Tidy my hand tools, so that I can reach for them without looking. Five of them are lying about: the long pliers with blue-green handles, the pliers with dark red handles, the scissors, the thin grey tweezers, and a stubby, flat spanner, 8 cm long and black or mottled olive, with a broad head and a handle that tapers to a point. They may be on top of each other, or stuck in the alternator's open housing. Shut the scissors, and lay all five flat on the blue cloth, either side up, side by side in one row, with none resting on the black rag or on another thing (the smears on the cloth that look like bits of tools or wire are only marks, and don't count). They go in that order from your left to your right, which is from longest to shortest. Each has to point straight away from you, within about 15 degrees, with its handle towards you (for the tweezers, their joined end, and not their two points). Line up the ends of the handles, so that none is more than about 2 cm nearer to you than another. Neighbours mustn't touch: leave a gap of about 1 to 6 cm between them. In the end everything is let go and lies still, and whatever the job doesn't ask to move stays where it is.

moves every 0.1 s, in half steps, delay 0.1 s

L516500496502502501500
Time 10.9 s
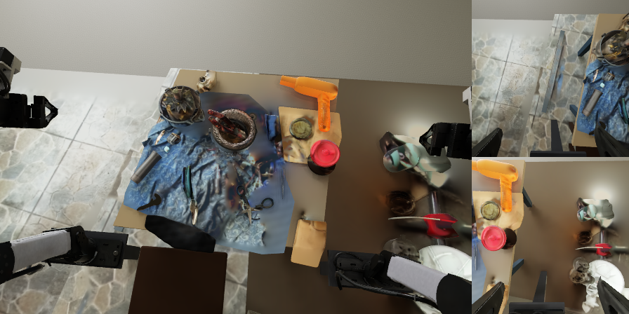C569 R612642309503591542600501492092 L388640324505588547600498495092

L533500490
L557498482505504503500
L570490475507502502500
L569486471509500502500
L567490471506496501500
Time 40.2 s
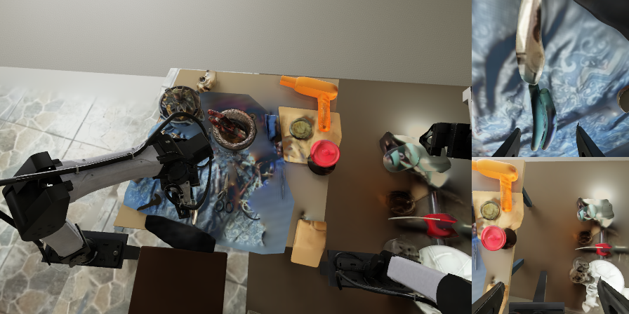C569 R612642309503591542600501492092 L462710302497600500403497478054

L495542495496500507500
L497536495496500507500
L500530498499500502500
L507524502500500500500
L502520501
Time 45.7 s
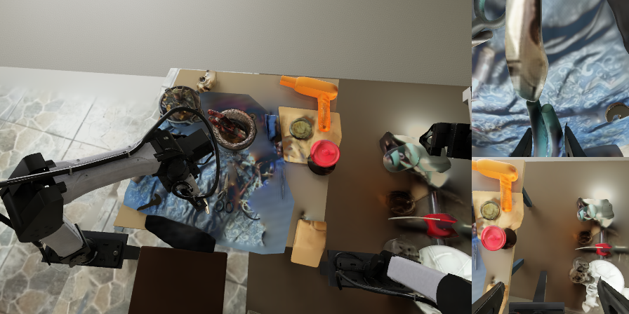C569 R612642309503591542600501492092 L462704303497600500427498431030

L486510493498438500490
L486510493498438500490
L484508492497438503490
L486508493497438503490
L486508493496438501490
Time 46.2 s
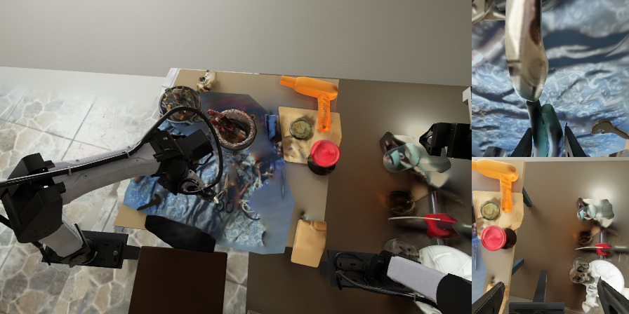C569 R612642309503591542600501492092 L461704303497600500453499412030

L486508495498438500490
L484508494498436500490
L484508492496436501490
L484508494496436501490
L484510494496436501490
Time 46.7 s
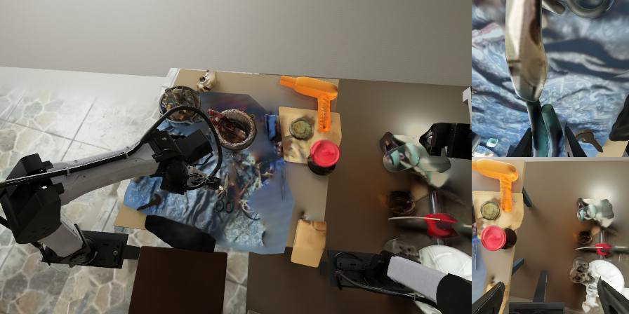C569 R612642309503591542600501492092 L461704302498600499490499400030

L484510494496436501490
L482510494496436501490
L483508496498436500490
L483508496498436500490
L485508496498438500490
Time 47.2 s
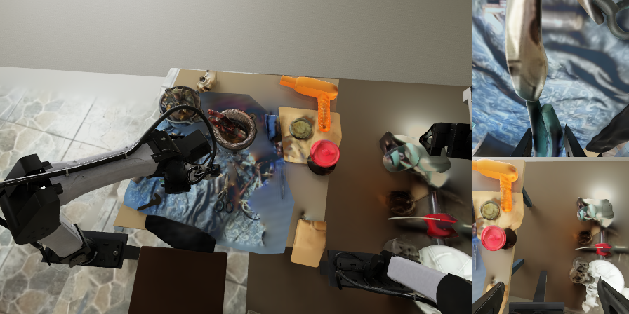C569 R612642309503591542600501492092 L460704302498600499526499404030

L485510496498438500490
L485510497498436500490
L485510497498436500490
L485510497498436500490
L485510497498436500490
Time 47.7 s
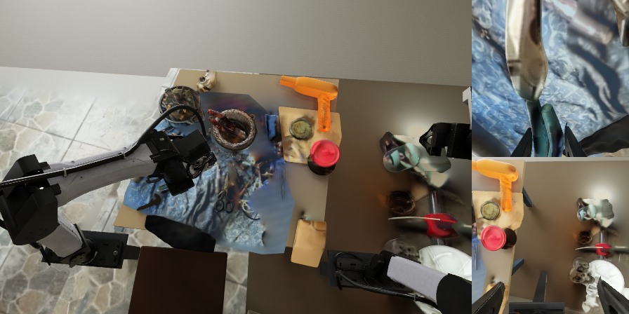C569 R612642309503591542600501492092 L459704301499600499559500419030

L485510497498436500490
L485510499498436500490
L484510500498436500490
L483510498498436500490
L483510498498436500490
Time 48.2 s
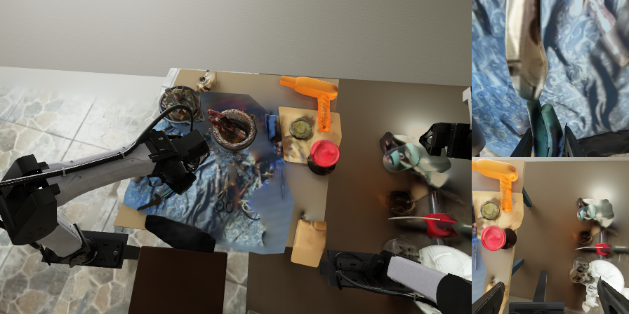C569 R612642309503591542600501492092 L459704301500600498582499442030

L485510497498438500490
L485512499499438502490
L481530496497440505490
L478544495496444507490
L473548492494454510490
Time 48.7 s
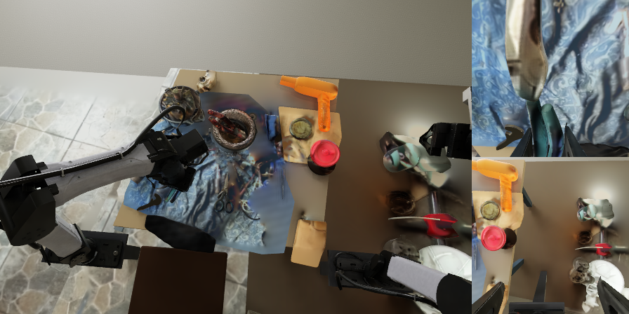C569 R612642309503591542600501492092 L458705300501600498597499476030

L476550493494466510490
L478552493496474509490
L478554493494480510490
L475556492493484512490
L475554492493488512490
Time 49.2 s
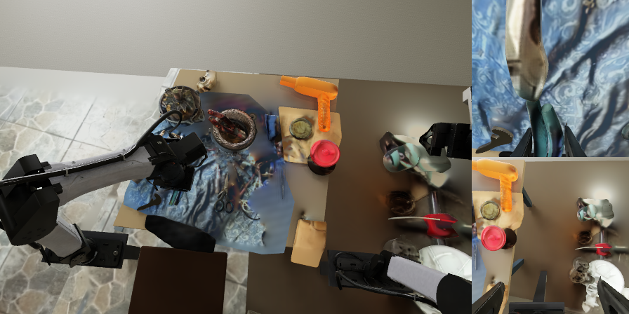C569 R612642309503591542600501492092 L459709300502600498599498489030

L475550492495490512490
L481540496496492507490
L485534499499494504490
L485532499499494504490
L481530496496496507490
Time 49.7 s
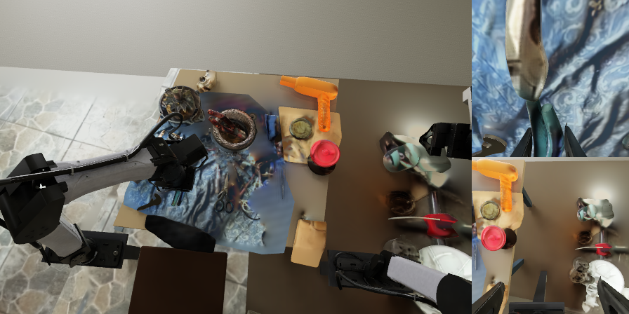C569 R612642309503591542600501492092 L459711301504600500600496491030

L478528495496496507490
L480528495496496507490
L478528495496496509490
L480528495496496509490
L483524496496498507490
L487520499498498507490
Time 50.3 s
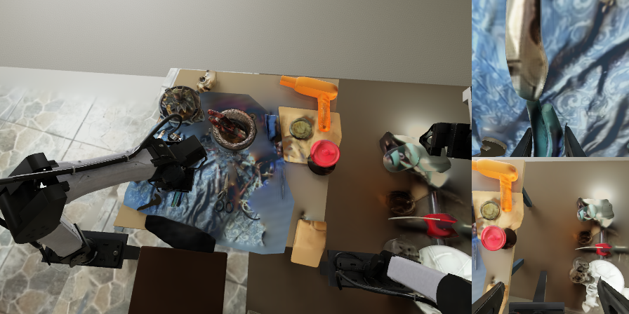C569 R612642309503591542600501492092 L458713300502600498600498493030

L492512500
L496504501
hold
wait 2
L499500502502500500515
L498500500500500500515
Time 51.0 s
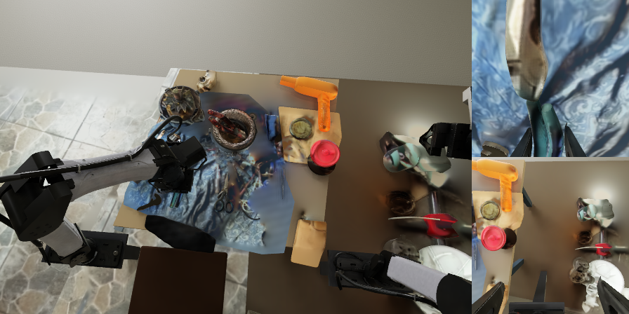C569 R612642309503591542600501492092 L457714300501600498600499493037

L500500500500500500513
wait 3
L510482506503500495500
L520462514506500490500
L520446514506500490500
L520432516508500490500
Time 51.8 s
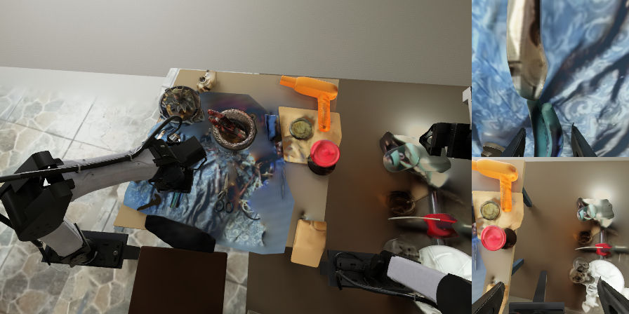C569 R612642309503591542600501492092 L457712300500600498600499493044

L508438506506506490500
L495454495504512493500
L483460488503524495500
L473464482503536495500
L466474477504546493500
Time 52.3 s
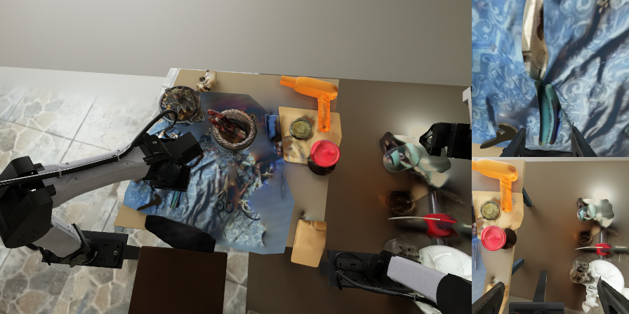C569 R612642309503591542600501492092 L454705299502600499599498484044

L464482478504552493500
L465486475504554493493
L470490478506556490493
L472490478507558488492
L472490478507558488495
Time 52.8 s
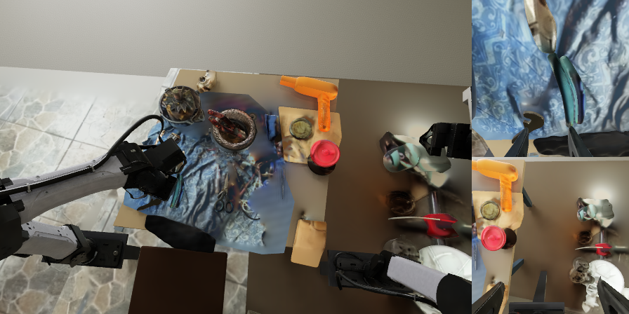C569 R612642309503591542600501492092 L445705294505600501589496455034

L474490477507558488494
L476492477507558488500
L475492475508560490495
L477492475508560490500
L480492476507558488500
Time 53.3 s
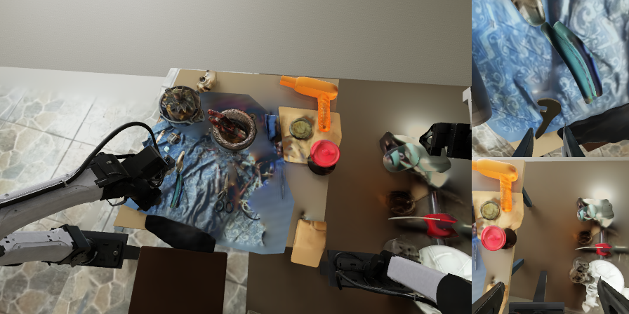C569 R612642309503591542600501492092 L438704291509600504573497432027

L482494478507554488500
L487494480506546490500
L494496483504540491500
L494496485504534491500
L494498485504532491500
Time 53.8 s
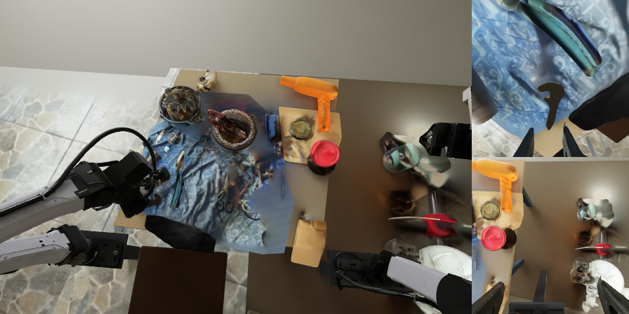C569 R612642309503591542600501492092 L433704288513599506553498415027

L496496484504530491500
L501496487502524493500
L503498487501522494500
L501500487501522494500
L503500489500518492500
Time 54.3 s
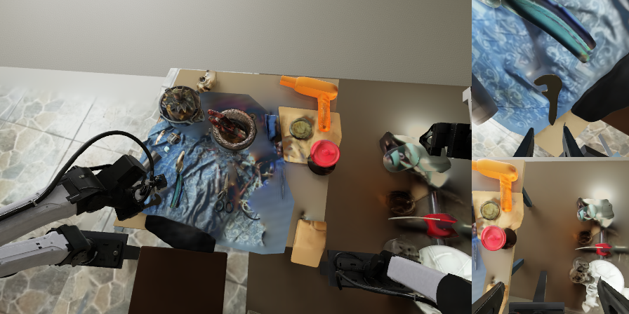C569 R612642309503591542600501492092 L431705287514599507544500410027

L506498490500514492500
L509496494498510492500
L509496494498508492500
L511496493498506492500
L510496491498506492500
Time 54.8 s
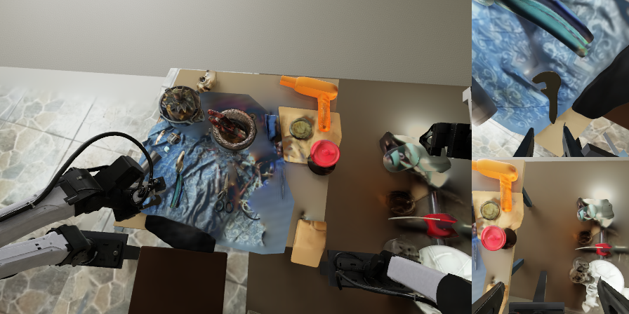C569 R612642309503591542600501492092 L431705287516599507540500408027

L509496494499504494500
L507498494
L503500497
hold
hold
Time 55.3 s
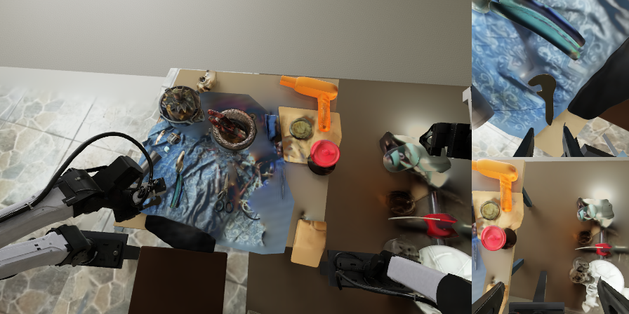C569 R612642309503591542600501492092 L432705286518598506539498408027

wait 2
L501518494497502505500
L502534489496504507500
L499538488494504508500
L493540489494500508500
L495534495495500505500
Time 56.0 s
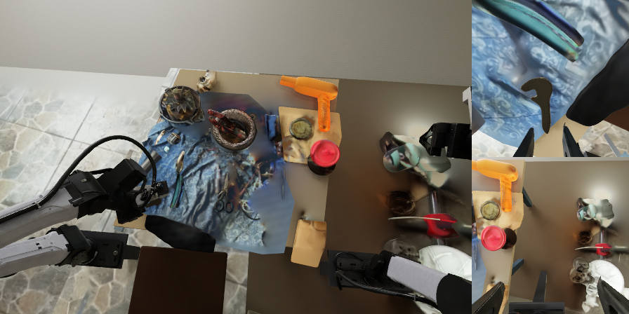C569 R612642309503591542600501492092 L432709285517598505537498407027

L494532493495500505500
L496528493495500505500
L497524495497500505500
L497520495497500505500
L498514500499498502500
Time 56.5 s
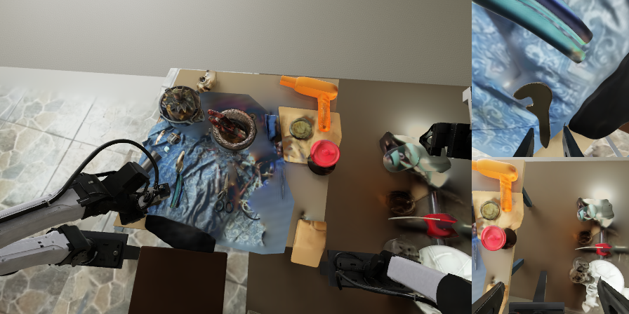C569 R612642309503591542600501492092 L432714285517599504537498407027

L501508506502496500500
L502506508
L499506504
L499506502
L496506501
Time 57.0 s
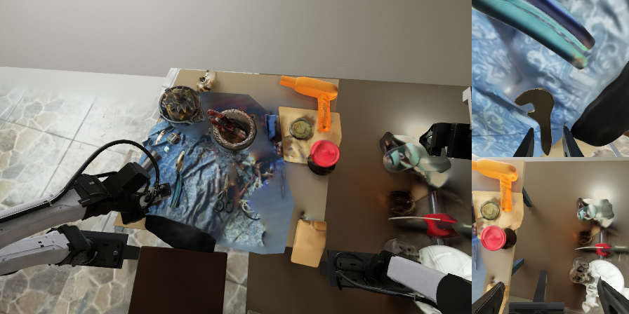C569 R612642309503591542600501492092 L433714286518598506537498407027

L496506501
L496506501
L496506499
L498504500
hold
hold
